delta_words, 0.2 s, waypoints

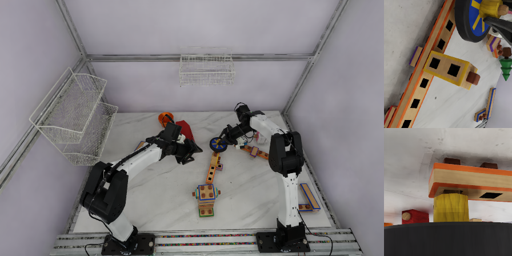R 147 791 578, -72 69 -3, -4 -9 -99, 24. L 24 730 460, 70 68 21, 61 -73 30, 55. Camera 878, 0 76 65, 100 0 0

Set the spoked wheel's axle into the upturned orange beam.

R down 1 near 1 tipaway 0 close 24 L right 0 tipaway 0 open 1
